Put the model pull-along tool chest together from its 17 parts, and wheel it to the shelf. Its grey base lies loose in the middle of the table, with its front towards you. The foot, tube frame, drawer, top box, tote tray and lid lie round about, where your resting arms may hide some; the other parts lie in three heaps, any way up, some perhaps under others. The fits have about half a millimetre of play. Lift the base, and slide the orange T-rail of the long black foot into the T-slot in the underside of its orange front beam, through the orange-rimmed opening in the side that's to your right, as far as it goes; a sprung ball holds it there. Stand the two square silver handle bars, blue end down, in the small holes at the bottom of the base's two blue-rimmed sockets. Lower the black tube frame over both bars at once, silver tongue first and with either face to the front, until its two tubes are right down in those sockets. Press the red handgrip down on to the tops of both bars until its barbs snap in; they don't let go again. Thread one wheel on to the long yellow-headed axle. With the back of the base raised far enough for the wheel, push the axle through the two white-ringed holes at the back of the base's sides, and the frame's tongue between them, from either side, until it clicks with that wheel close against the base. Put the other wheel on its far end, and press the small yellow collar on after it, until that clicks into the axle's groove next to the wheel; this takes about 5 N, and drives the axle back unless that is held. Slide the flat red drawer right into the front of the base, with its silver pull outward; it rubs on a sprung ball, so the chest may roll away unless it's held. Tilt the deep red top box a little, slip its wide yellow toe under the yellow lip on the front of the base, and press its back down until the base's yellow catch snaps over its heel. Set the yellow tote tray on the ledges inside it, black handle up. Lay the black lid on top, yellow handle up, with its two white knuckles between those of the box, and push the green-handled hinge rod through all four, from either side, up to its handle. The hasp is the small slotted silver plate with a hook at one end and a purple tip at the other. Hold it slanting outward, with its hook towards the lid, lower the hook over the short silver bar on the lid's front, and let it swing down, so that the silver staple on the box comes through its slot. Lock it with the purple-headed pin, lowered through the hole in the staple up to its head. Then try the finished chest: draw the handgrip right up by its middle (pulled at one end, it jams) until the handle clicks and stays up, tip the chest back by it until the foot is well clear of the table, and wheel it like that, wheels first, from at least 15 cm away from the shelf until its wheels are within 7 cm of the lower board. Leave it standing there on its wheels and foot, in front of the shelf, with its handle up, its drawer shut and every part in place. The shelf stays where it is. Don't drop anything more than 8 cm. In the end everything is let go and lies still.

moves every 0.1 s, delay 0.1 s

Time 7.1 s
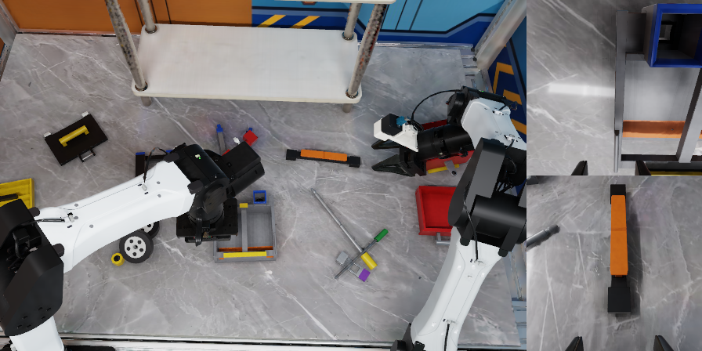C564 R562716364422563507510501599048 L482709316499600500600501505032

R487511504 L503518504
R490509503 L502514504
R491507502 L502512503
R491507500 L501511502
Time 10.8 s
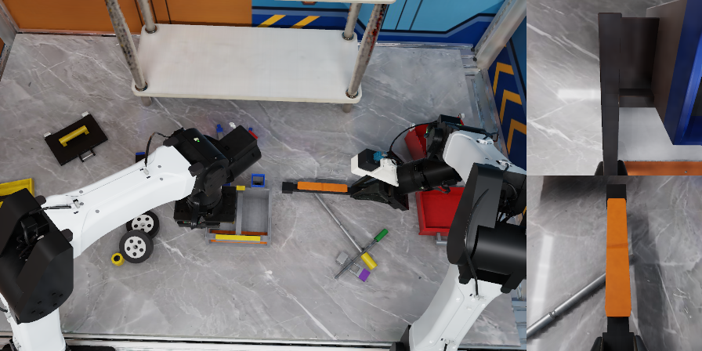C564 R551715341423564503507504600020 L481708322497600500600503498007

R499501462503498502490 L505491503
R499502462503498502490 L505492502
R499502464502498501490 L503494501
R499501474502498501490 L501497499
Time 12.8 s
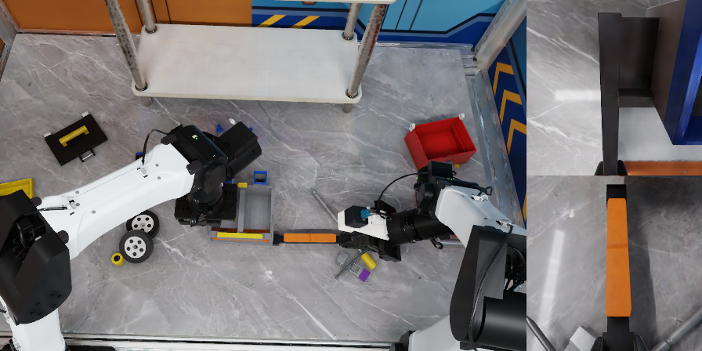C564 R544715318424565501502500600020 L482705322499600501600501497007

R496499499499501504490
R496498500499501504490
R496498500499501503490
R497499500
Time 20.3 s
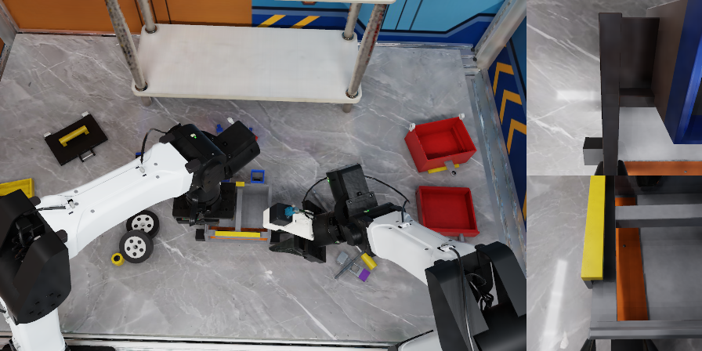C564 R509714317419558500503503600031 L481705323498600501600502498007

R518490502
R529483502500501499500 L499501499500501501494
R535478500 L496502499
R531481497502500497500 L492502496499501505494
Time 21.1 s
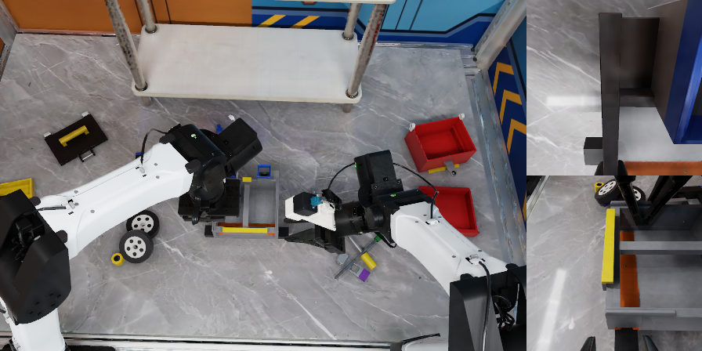C564 R515703318414551500500500600031 L484705325504600503600496498007

R516517496497504489500 L488520495487500505494
R516517497497504489500 L490521496486501504494
R515516499497504490500 L492516497488501503494
R513515500498504491500 L494512497489501502494
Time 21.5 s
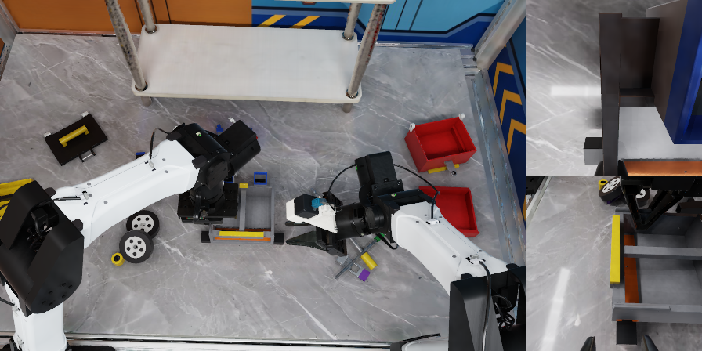C564 R517703317415552499500502600031 L482711324501600495600499499007

R510512500499503492500 L495510497490501501494
R506510500500502494500 L494510496492501502494
R504507500500501496500 L493511496493501502494
R502504500 L494511496494501503494
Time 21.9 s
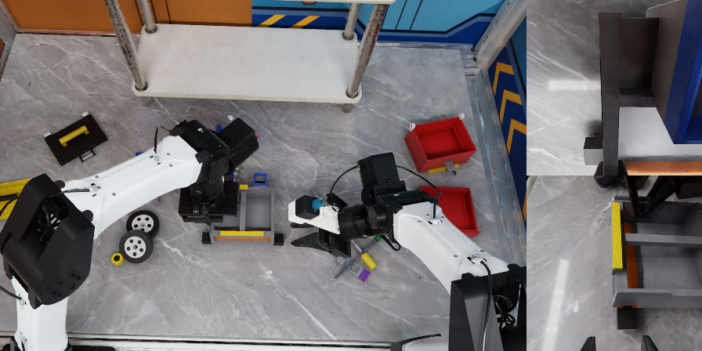C564 R519706317418557500503503600031 L483713324502600491600498499007

L494510496495501503494
L493510495495501503494
L493508495495501503494
L492508495495501503494
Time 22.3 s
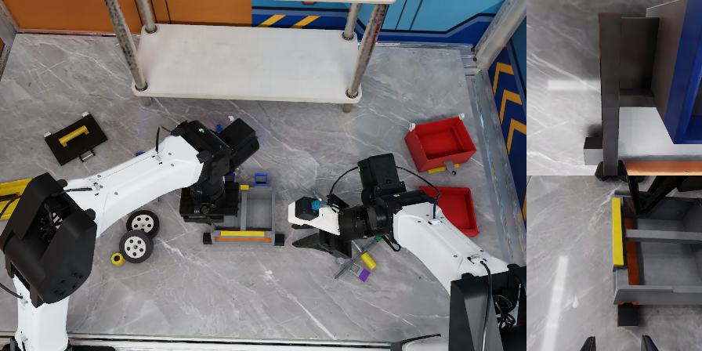C564 R520707317419559501503503600031 L483714325502600491600498499007

L492508494494501503494
L491508494494501503494
L492507494495501503494
L493504494496501503494
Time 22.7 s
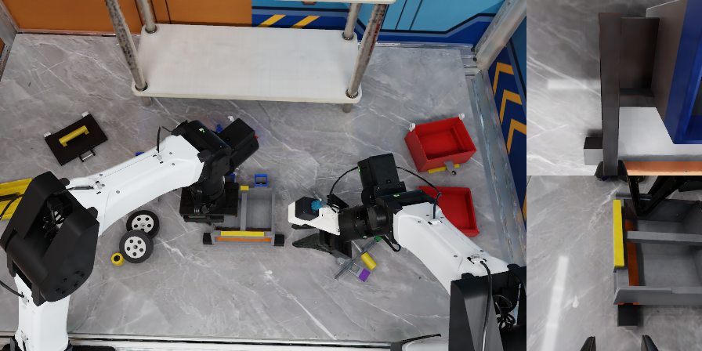C564 R520707317419559501503503600031 L483715325502599489600498499007

L495502494497501502494
L496502495498501502494
L497501497
L498501498
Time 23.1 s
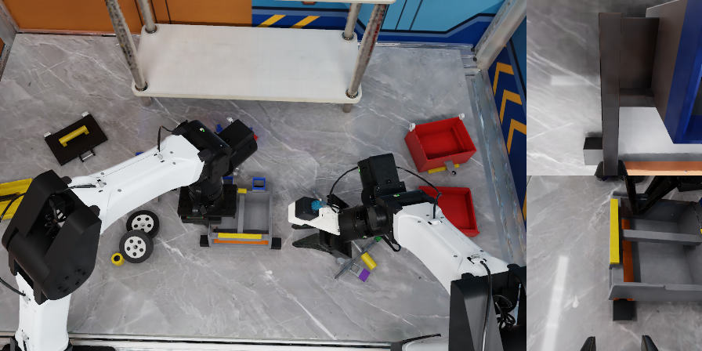C564 R520707317419559501503503600031 L482716324500599487600499498007

L498501499
L498501499
hold
L499501499
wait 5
L499501499499499501522
L499501499499499501522
L499501499499500500516
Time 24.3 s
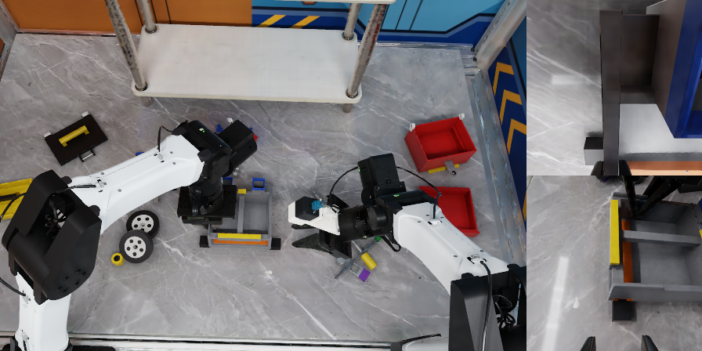C564 R519707317419558500503503600031 L481716323500599486600500498019

hold
L502500502
L502499503
L502499503
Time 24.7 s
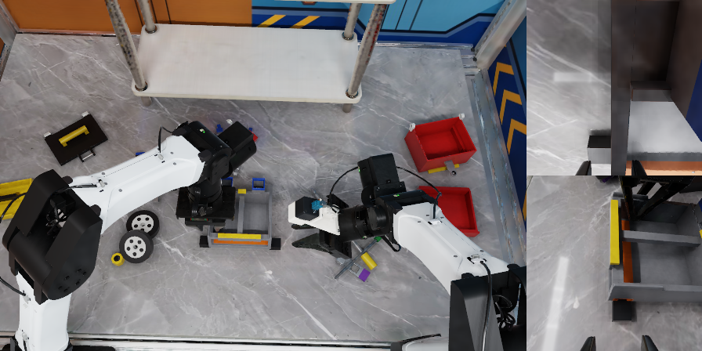C564 R519707317419558500503503600031 L481716323499599485600501498027

L502499503
L502489505
L502478507502500499500
L502462510
L501451510
L502458517505507500500
L503471522507512502500
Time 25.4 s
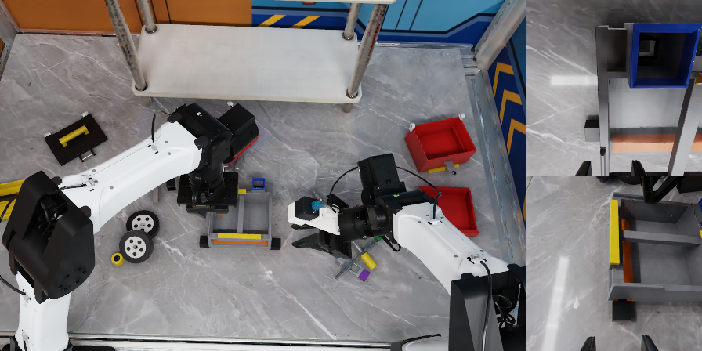C564 R519707317419558500503503600031 L483705327502599489600497498027

L504487528510518504500
L506495535513521505500
L508496540515523505500
L510493544517524504500
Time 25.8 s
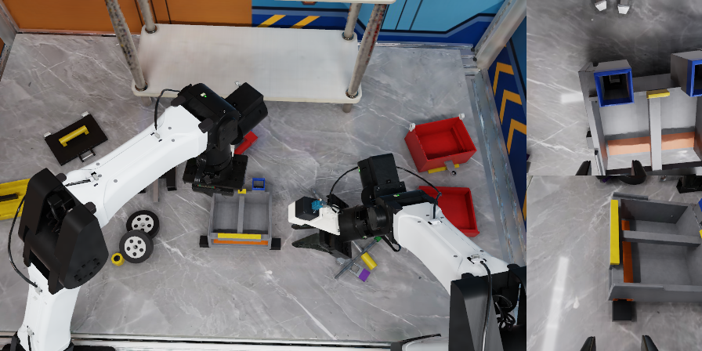C564 R519707317419558500503503600031 L486701335501600497598498482027

L512492545519524503525
L512492546519524502525
L514491549520524502514
L516491553521524501500
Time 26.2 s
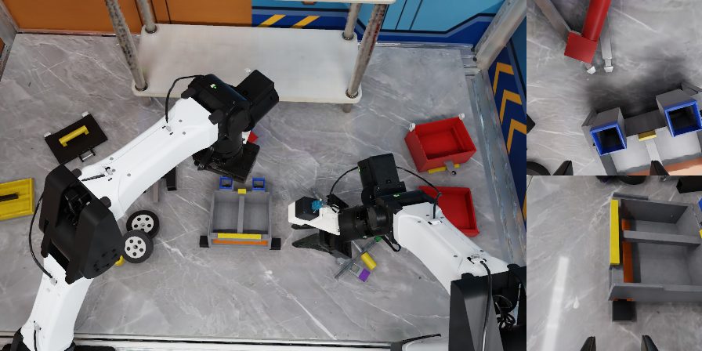C564 R519707317419558500503503600031 L490701347500599510592504460051

L516491552521523501500
L515491548520521500500
L513490541518518500500
L513492537516514499500
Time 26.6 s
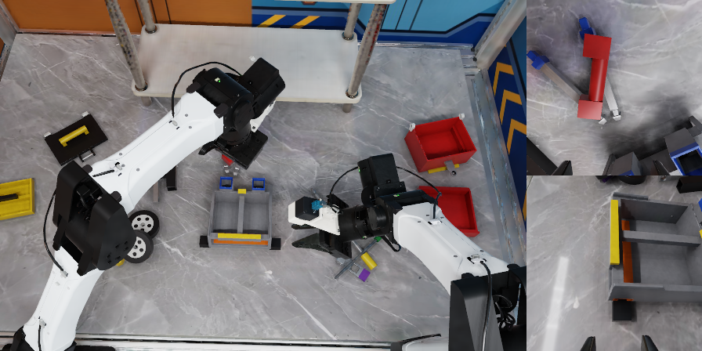C564 R519707317419558500503503600031 L493701358503597523581511442052

L512493533514511499500
L511495531512509498500
L509495525510506498500
L507495521509503498500
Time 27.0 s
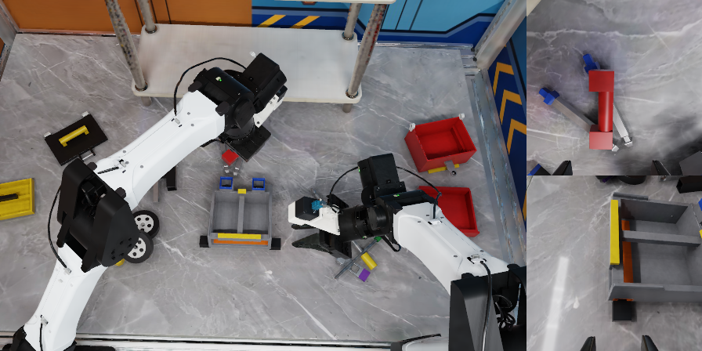C564 R519707317419558500503503600031 L496702364506595529574516434052

L507496519508502498500
L507497518508501498500
L506500517507500498500
L506501517506500498500
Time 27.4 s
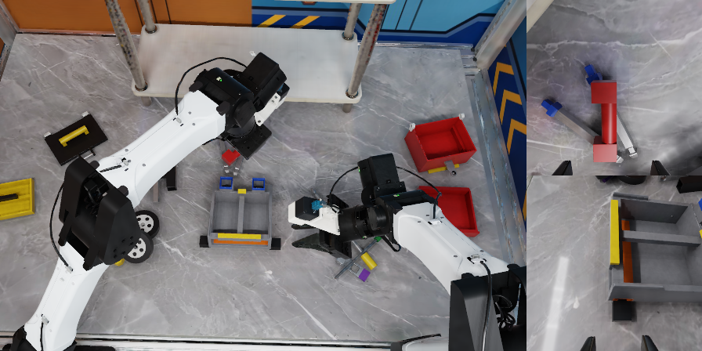C564 R519707317419558500503503600031 L496704366507595531572517433052

L505500515506499498500
L504499513505499499500
L504495512506499498500
L504493512506499498500
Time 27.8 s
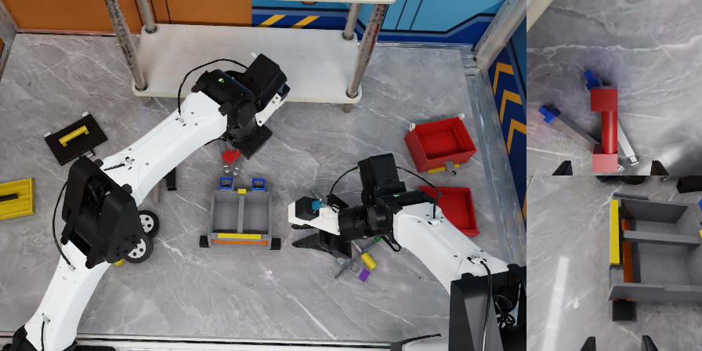C564 R519707317419558500503503600031 L497706367507595531572517433052

L504493512506499498500
L503493511506499498500
L503493510505499499500
L502494507504500499500
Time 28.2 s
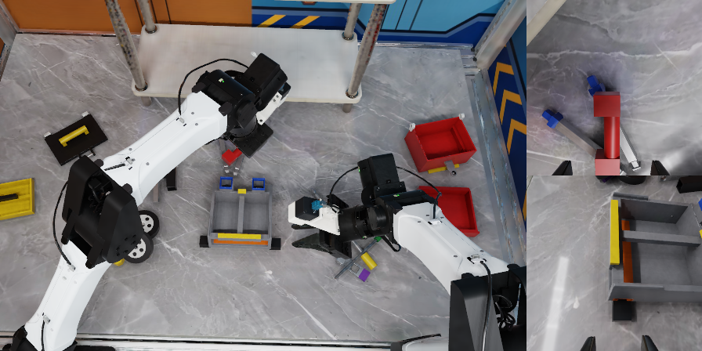C564 R519707317419558500503503600031 L497705369508594534572518433052

L501495504
L501497502
L500498501
hold
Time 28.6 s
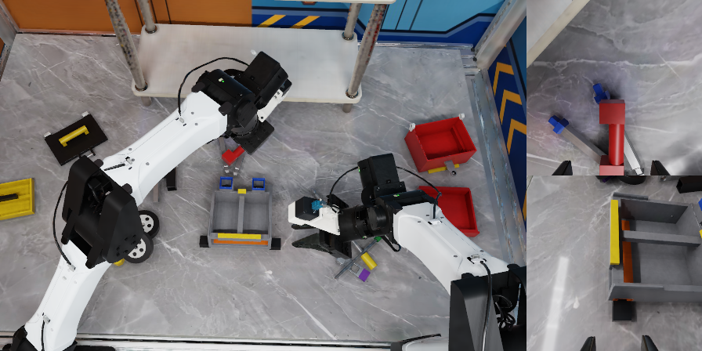C564 R519707317419558500503503600031 L498704370508593536573520434052

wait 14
L501505501
L501512504499499500500
L502517506
L503520508498499501500
L503523508
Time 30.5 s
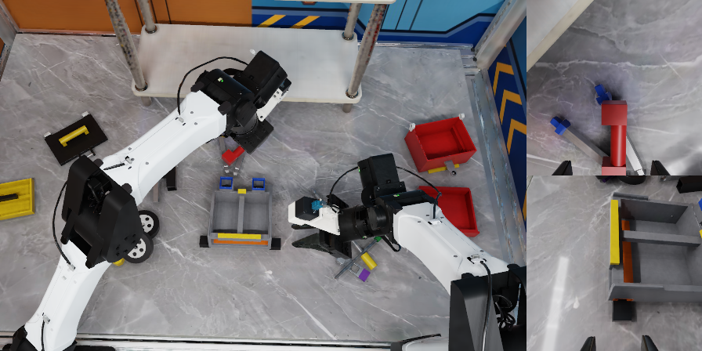C564 R519707317419558500503503600031 L498705371508593537573520434052

L504522506
L502520504
L503516505
L503517506
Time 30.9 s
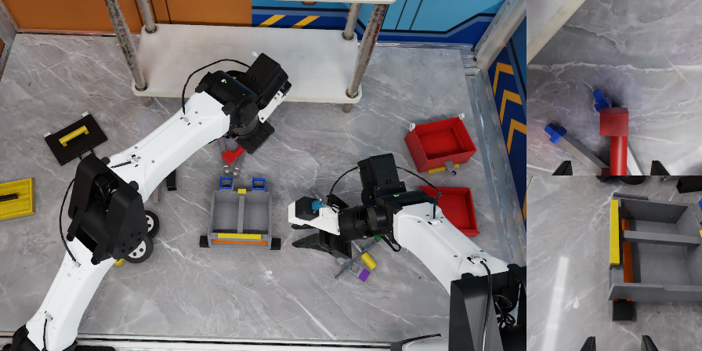C564 R519707317419558500503503600031 L498708372507593536573520434052

L504519507
L504519507
L504517506
L504514505
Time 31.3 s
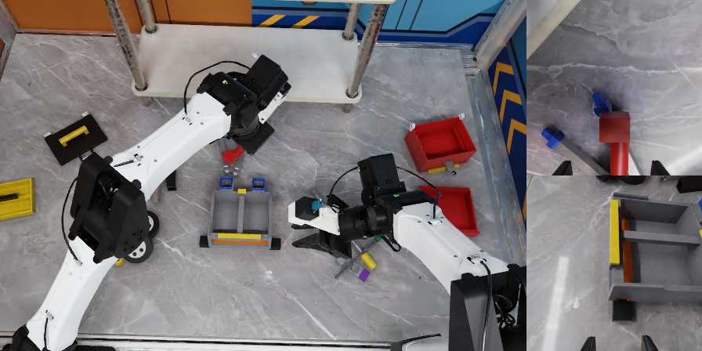C564 R519707317419558500503503600031 L498710373507593535573520434052

L504512504
L504512504
L503512503
L503510503
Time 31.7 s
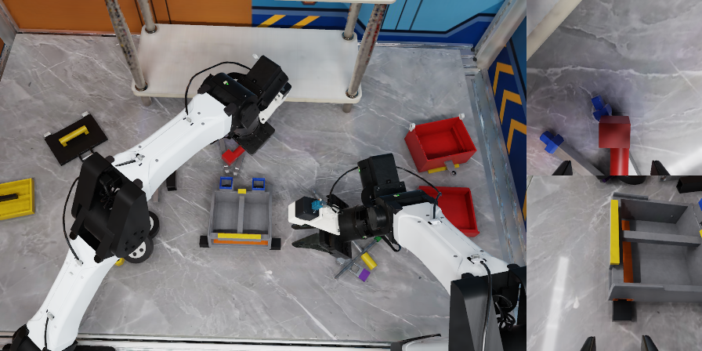C564 R519707317419558500503503600031 L498712373507593535573520434052

L502505502
L502499502
L502497501
L501498500
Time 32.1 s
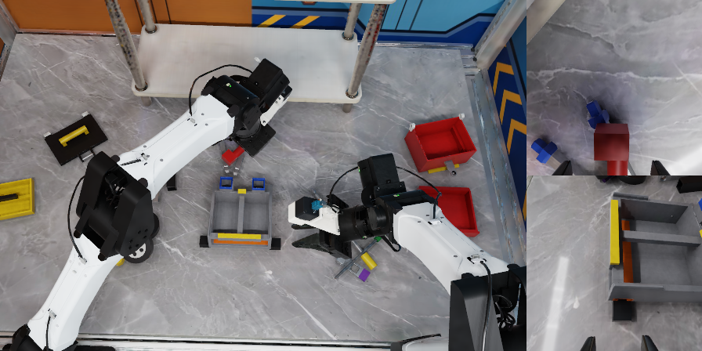C564 R519707317419558500503503600031 L499714374506594535573520434052

hold
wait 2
L500503500
L500507502
L500510503
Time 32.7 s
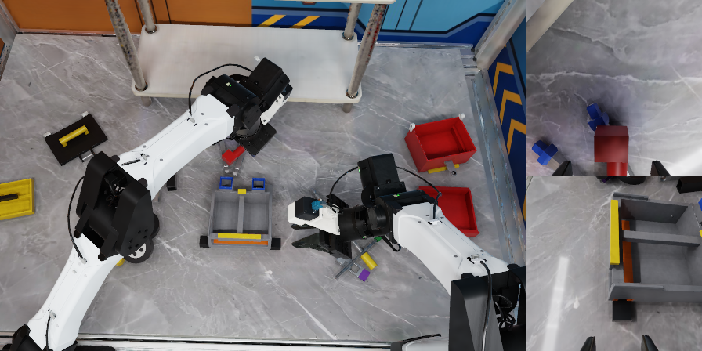C564 R519707317419558500503503600031 L499714374507593535573519434052

L500513503
L499514503
L499516502498500502500
L499516501
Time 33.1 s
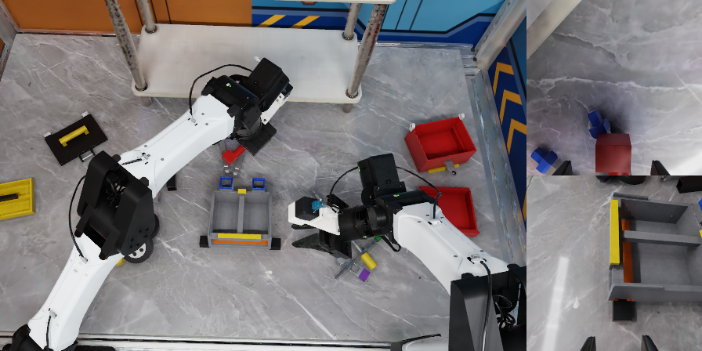C564 R519707317419558500503503600031 L499715375508593536573519434052

L499514502
L499509501
L500504501
L500502501
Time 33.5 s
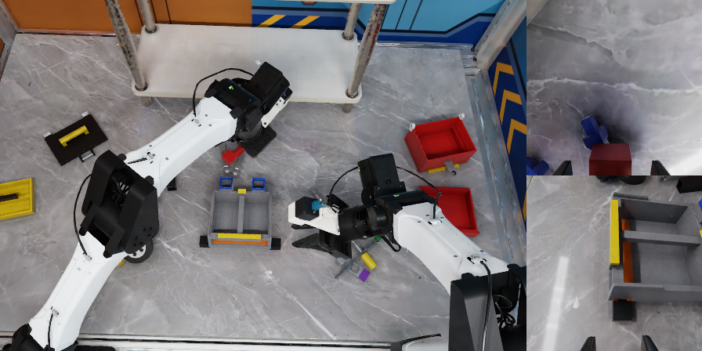C564 R519707317419558500503503600031 L499719376506594534573519434052

L500502500
L500502500
L500502500
L500502500
L499502499
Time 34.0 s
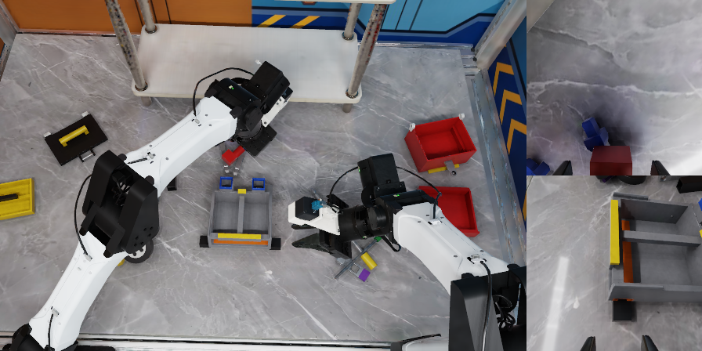C564 R519707317419558500503503600031 L499719376507594535573519434052

hold
hold
hold
L499501499500500500460
L499501499500500500460
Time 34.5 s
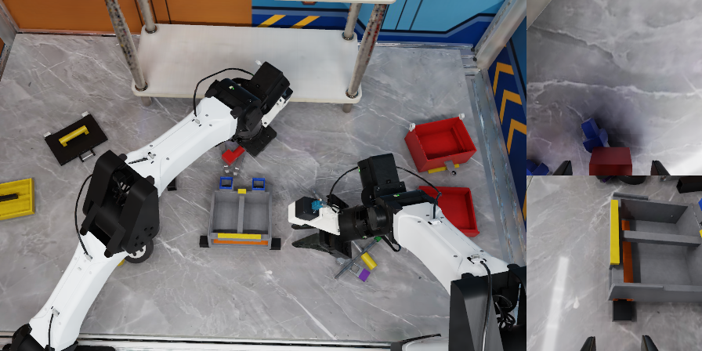C564 R519707317419558500503503600031 L499719376506594535573519434043

L499501499500500500479
L499501499500500500489
L499501499500500500489
L499501499500500501489
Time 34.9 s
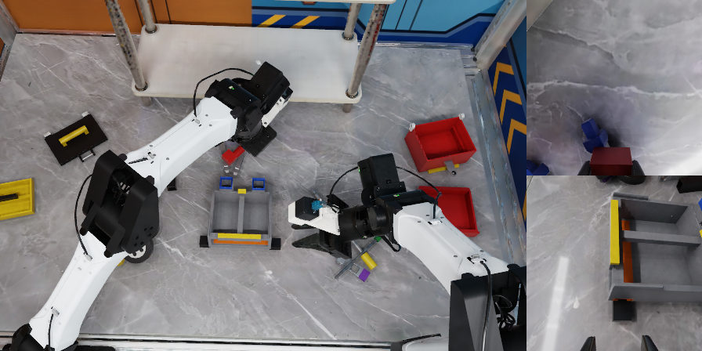C564 R519707317419558500503503600031 L499719376507594535573519434025

L498488499
L498475498
L482465496499498500490
L468459496500496499490
L455466490499494499490
